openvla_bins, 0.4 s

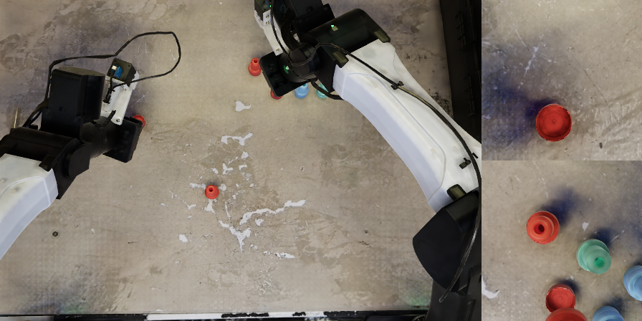R 74 -155 705, -15 -8 99, 88 -47 9, 17. L -201 -62 714, 15 -23 96, 93 35 -6, 43. Camera 752, 1 -21 -98

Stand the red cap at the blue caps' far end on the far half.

129 132 137 125 130 127 6 127 126 132 128 128 128 119
